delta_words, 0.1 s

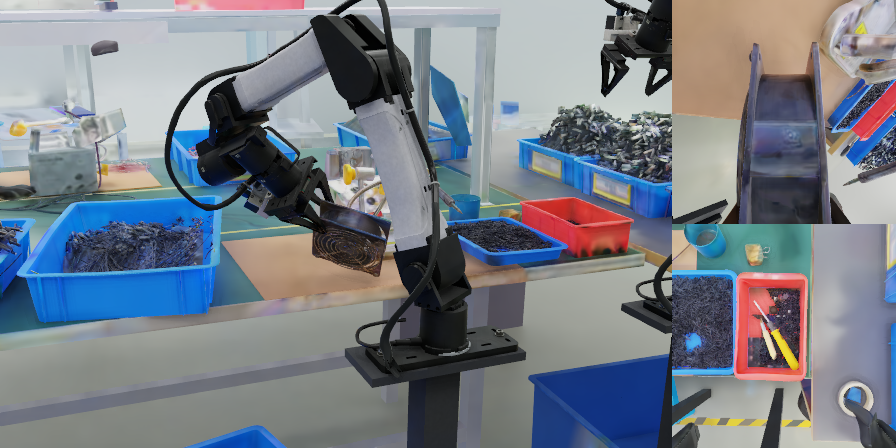R 518 151 1387, -18 89 43, 94 2 34, 92. L -18 337 1200, 63 71 32, 33 -61 72, 39. Camera 455, 0 28 96, 100 0 0

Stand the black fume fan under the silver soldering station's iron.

R right 0 L right 18 up 23 away 19 tipnear 14 ccw 20 tipright 9 close 39
